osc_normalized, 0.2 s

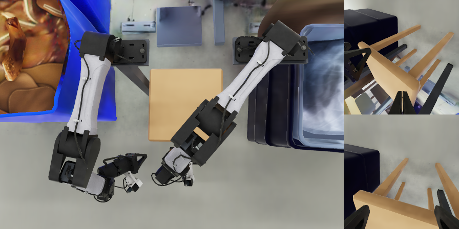R -324 -5 -279, 2 -26 -97, -8 96 -26, 91. L -340 190 -265, 28 -65 -71, 2 74 -67, 2. Camera -248 -2 711, 8 8 -99, 1 -100 -8

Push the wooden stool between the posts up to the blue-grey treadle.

[-0.008, -0.004, -0.158, 0.000, 0.000, 0.000, -0.99, 0.014, -0.026, -0.119, 0.001, 0.004, 0.000, 0.95]
